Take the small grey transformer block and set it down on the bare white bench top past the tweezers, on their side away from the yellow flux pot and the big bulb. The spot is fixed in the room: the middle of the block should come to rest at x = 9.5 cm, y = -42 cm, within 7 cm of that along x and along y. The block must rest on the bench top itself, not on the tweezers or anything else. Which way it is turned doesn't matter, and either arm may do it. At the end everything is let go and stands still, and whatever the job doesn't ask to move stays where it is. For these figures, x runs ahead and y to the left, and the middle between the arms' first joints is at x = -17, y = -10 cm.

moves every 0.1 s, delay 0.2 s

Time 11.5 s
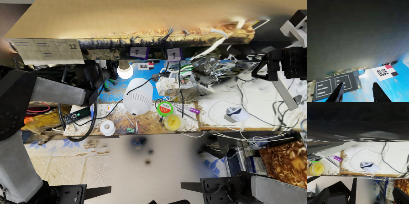C559 R585560315499588547600498506095 L456608376525516595597492476044

L518518517504507507500
L522521514506508509500
L525521512507509509500
L525516512509509508500
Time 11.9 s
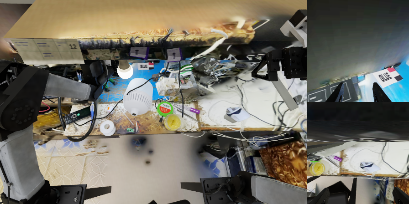C559 R585560315499588547600498506095 L459613383528516595596498472044

L529510512509509505500
L531508513508510503500
L533506513506512501500
L534504512504514499500
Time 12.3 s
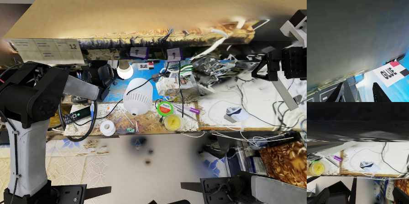C559 R585560315499588547600498506095 L465621388534514593593506465044

L537499508504517498500
L540498503503520497500
L542496497503523498500
L542496492502524498500
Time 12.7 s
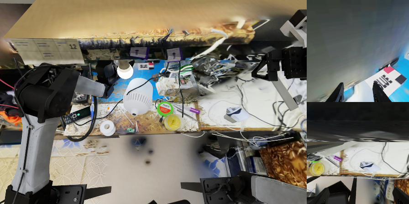C559 R585560315499588547600498506095 L474620393546508588588506453044

L541495489503525499500
L539495487504525499500
L537495486505525500500
L536497485505525501500
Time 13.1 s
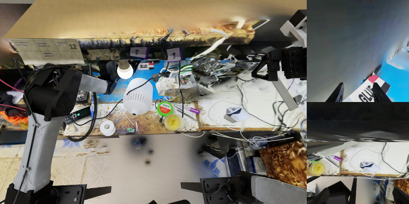C559 R585560315499588547600498506095 L484616393564502577576507436044

L533498486506525503526
L531498487508524504526
L527502487508523505514
L524506487507523505500
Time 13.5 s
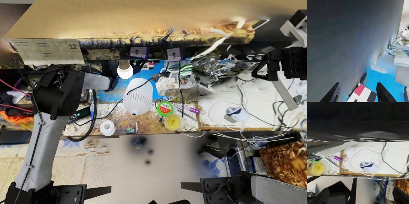C559 R585560315499588547600498506095 L493613392580497560560514421069

L519511487505521506500
L516513487503520506500
L512517485499519507500
L509519485496519508500
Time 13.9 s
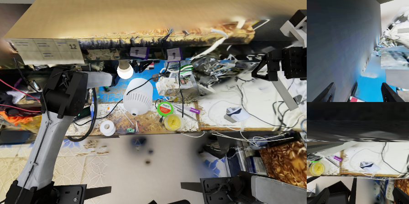C559 R585560315499588547600498506095 L500612389591496540540525412069

L503523483491518508500
L498525483487517508500
L497524485487512506500
L497523485485509506500
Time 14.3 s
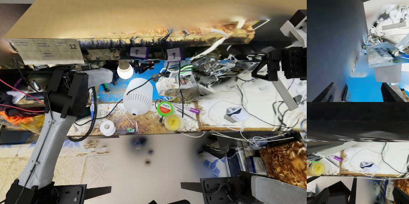C559 R585560315499588547600498506095 L502614386596502526525524406069

L498521485485506505500
L499517486485505505500
L499510489489503503500
L499505490489502503500
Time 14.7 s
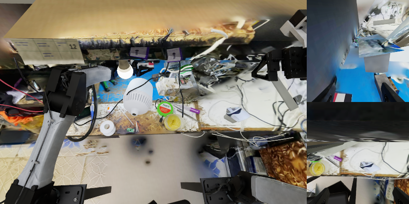C559 R585560315499588547600498506095 L502620383598510519518514403069

L498502490490501504500
L499499490491501503500
L499495491493501503500
L500490493495500502500
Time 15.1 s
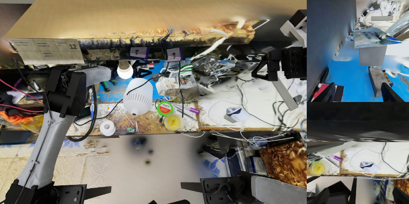C559 R585560315499588547600498506095 L501626381597516517517504402069

L500485495
L500482496
L501482497
L501482498
